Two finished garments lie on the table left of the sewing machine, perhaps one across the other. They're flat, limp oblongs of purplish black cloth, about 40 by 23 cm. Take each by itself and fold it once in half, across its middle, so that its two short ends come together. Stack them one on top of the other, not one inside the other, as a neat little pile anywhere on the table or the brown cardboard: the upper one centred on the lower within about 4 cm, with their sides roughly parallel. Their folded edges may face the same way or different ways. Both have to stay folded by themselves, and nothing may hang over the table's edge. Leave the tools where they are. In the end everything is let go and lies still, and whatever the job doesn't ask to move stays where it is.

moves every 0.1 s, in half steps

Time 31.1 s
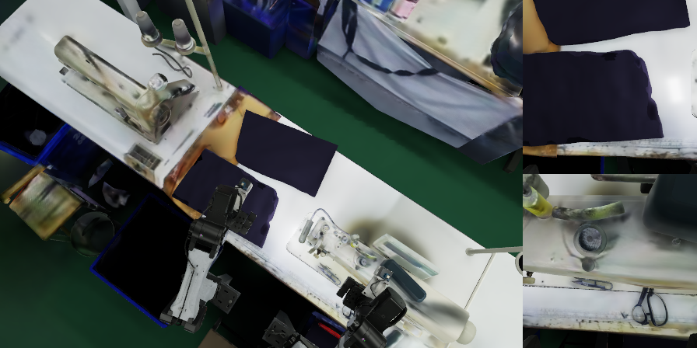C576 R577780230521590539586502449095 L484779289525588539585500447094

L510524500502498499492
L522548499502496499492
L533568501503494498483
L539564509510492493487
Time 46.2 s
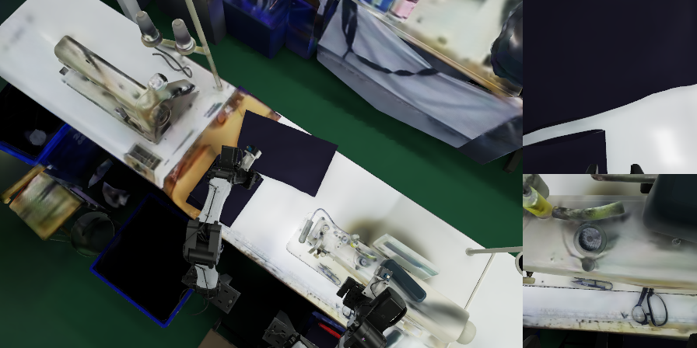C576 R577780230521590539586502449095 L501835326560578517572457445022

L557468525520484508500
L560466528520482508500
L571466527523480508500
L559464524522484506500
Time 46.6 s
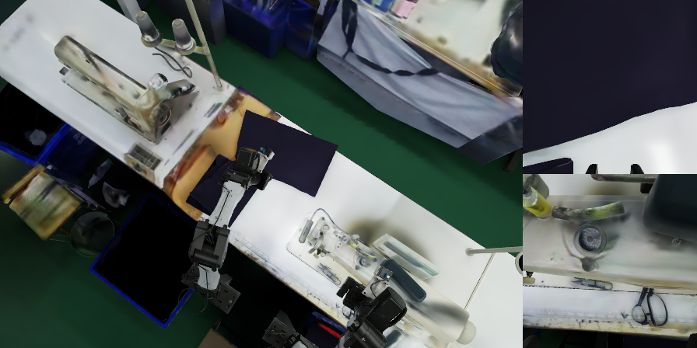C576 R577780230521590539586502449095 L509836327556580521575461447022

L561464527521484505505
L562464532522480506505
L574464535525480507500
L564464535522484504500
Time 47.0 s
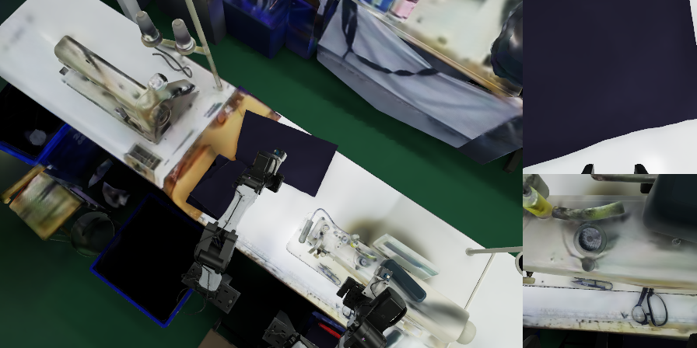C576 R577780230521590539586502449095 L522834325551582526578468447026

L567470535520484503500
L568480537518480504500
L580482536519478506500
L565480529518482504500
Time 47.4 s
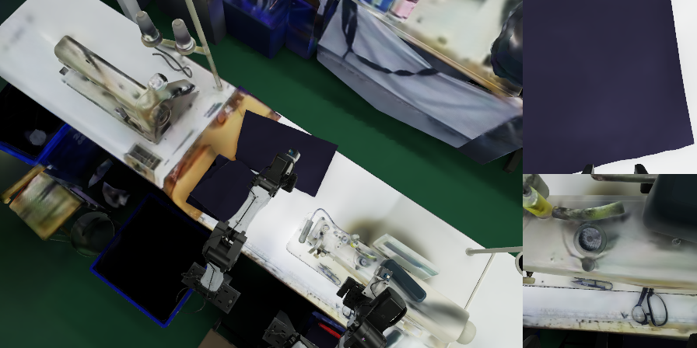C576 R577780230521590539586502449095 L531834327548583530581472448026

L569480527518482504500
L568480533520480503500
L579482534521478505500
L559486527515482504500
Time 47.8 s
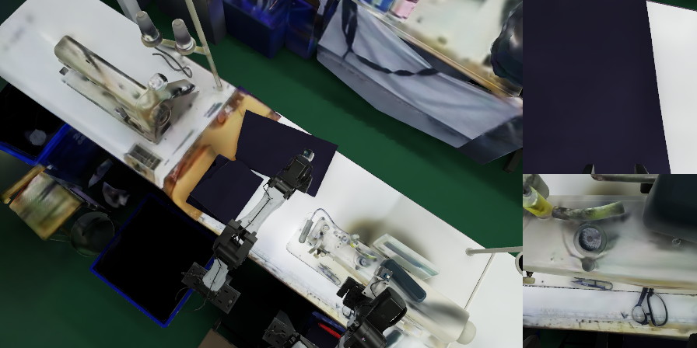C576 R577780230521590539586502449095 L545834327544583535583478449026

L558496520515484504500
L551504523513482505500
L553508526515480504500
L549510524515482504500
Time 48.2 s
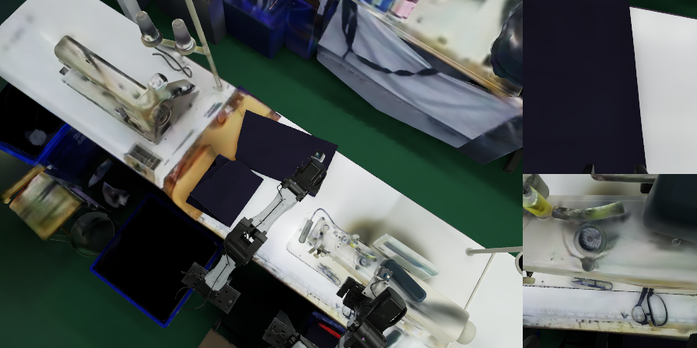C576 R577780230521590539586502449095 L554838328540583538585482451026

L537500518514486502500
L530494521514486499500
L523490525514486499500
L523492525513486498500
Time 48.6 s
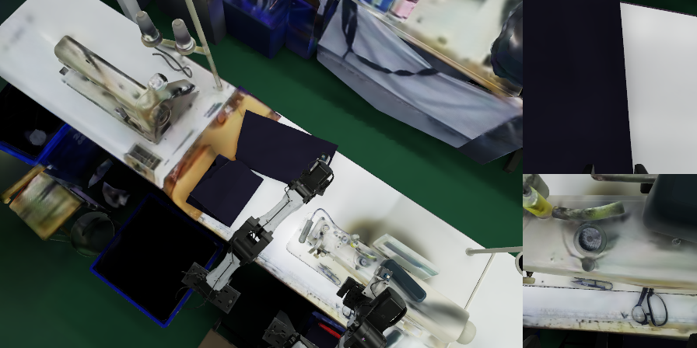C576 R577780230521590539586502449095 L558841328537584540587485453026

L524494522513488498500
L524494517513490498500
L524492517513490498500
L524488520513490498500
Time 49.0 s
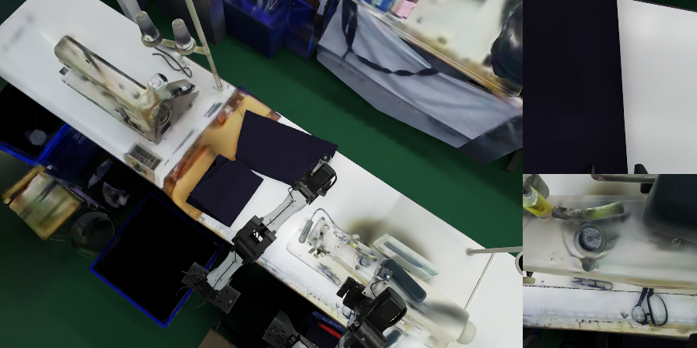C576 R577780230521590539586502449095 L559844327535584541587486453026

L522486521514488495500
L517484520512490496500
L514482519512490496500
L512480521512490496500
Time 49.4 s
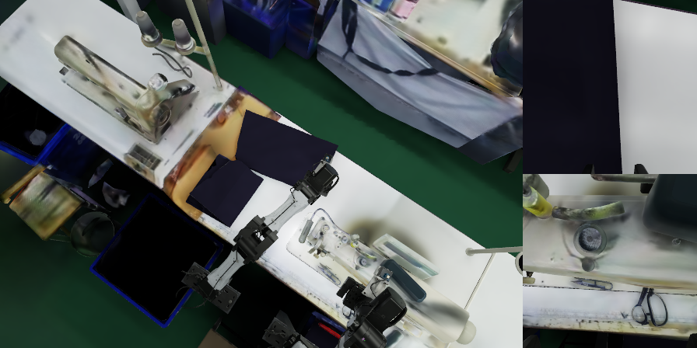C576 R577780230521590539586502449095 L561845328535584542588487454026

L511480519512490496500
L510480517512492496500
L510482517512492496500
L510482515511494495500
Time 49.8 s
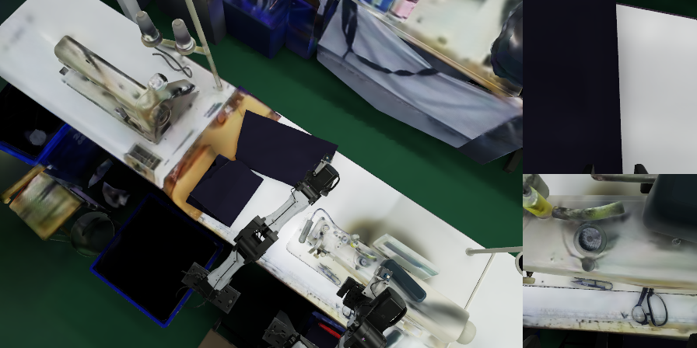C576 R577780230521590539586502449095 L561844328534584543589488455026

L510484515509494496500
L508488511506496495500
L505492506
hold
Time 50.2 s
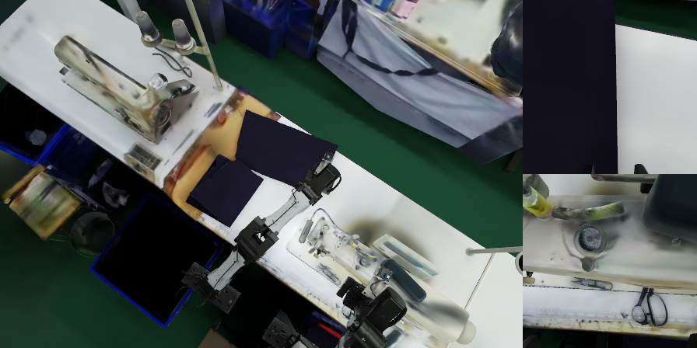C576 R577780230521590539586502449095 L563842330534581548589487457026

hold
L498504497
L498504497
L498504497
L498504497
L498504497
L498504497
L498504497
L498504497
L498504497
L498504497
L498504497
L498504497
hold
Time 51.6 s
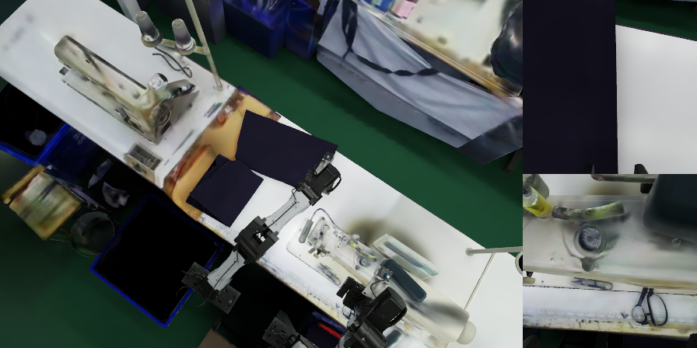C576 R577780230521590539586502449095 L562842330534581548590487457026

hold
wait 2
L500504500
L502510499
L502512499
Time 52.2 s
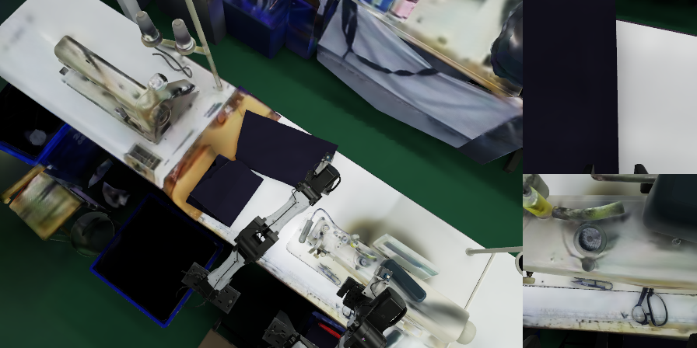C576 R577780230521590539586502449095 L562843330534581547589487457026

L504516499500500500500
L507518500
L508518501
L510524500501502502500
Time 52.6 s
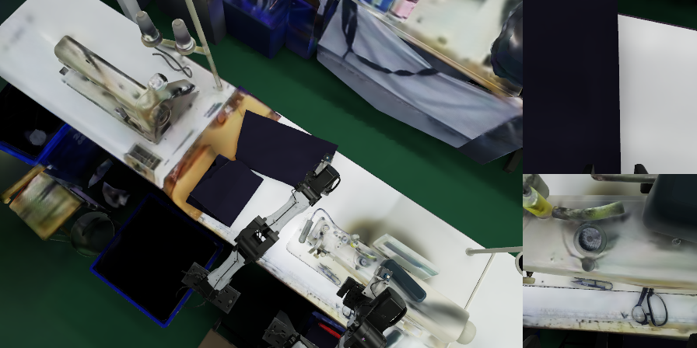C576 R577780230521590539586502449095 L562845329534582547590488457026

L510526500
L510522500
L508518501
L508516504
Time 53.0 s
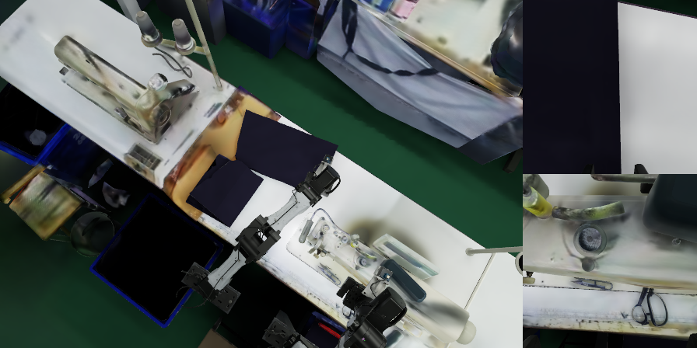C576 R577780230521590539586502449095 L562847329533582546589488457026

L508514504
L508518504
L507522503
L504522502
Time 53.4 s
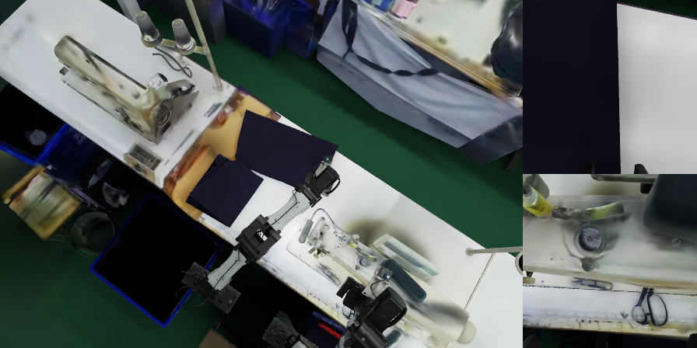C576 R577780230521590539586502449095 L563848329534582547589488457026

L503528500
L503532500
L502532499
L500538497
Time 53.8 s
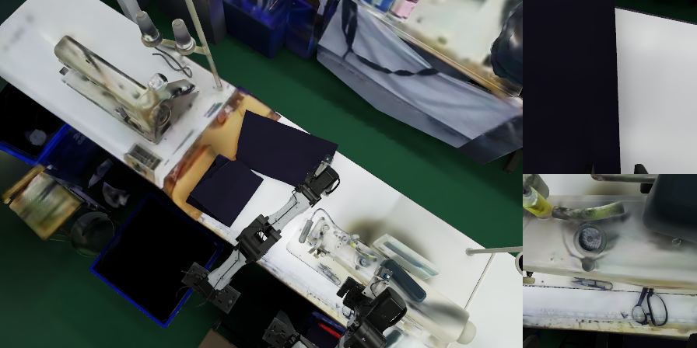C576 R577780230521590539586502449095 L563848330535581548589487457026

L498544497
L499544496
L500500500500500500500
L500500500
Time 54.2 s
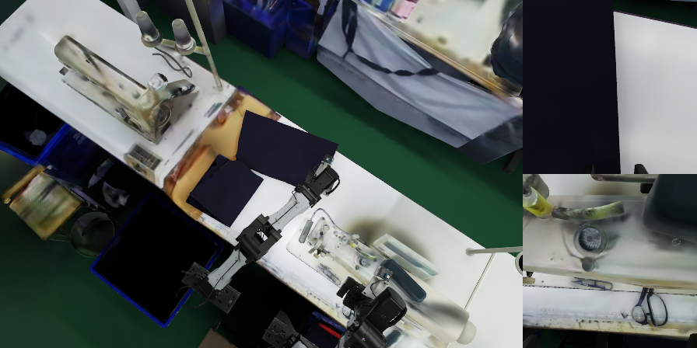C576 R577780230521590539586502449095 L564848330536580549589486457026

hold
hold
L500502500500500500473
L499502498500500500473
L499502498500500500490
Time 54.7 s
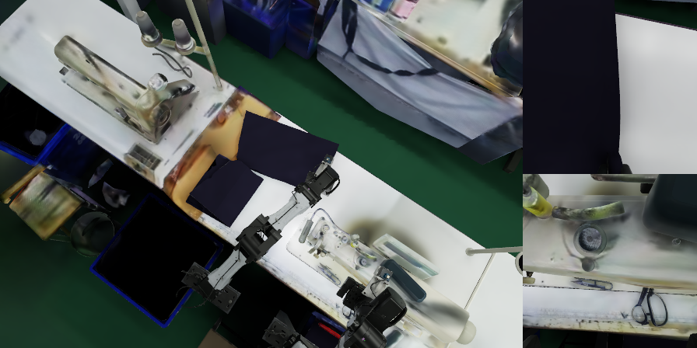C576 R577780230521590539586502449095 L564848330536579549589486456009

L497504500498500501492
L497502500498500501492
L499502498498500501492
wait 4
L503472498499500498492
L509444496498500494492
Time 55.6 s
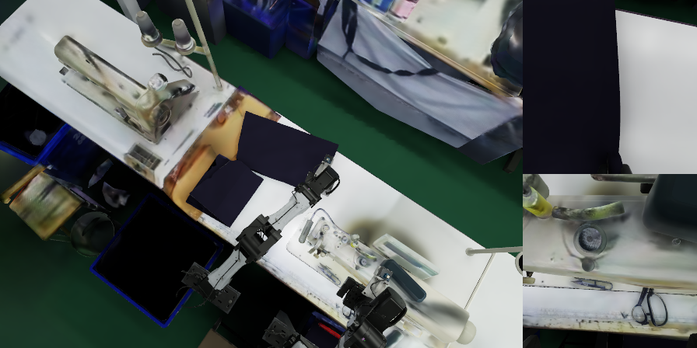C576 R577780230521590539586502449095 L564848330536580548589486456009

L513400493496500488492
L518358497496500481492
L513320501497500475492
L510340503500500476492
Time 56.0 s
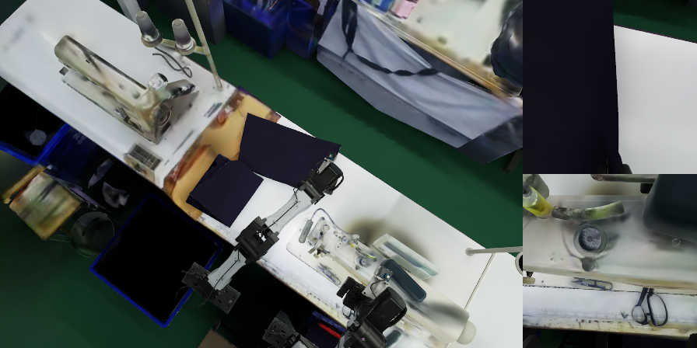C576 R577780230521590539586502449095 L565840329536582544589484457009

L501330502500500476492
L481334511497500475492
L465326520495500472492
L467358516498498477492
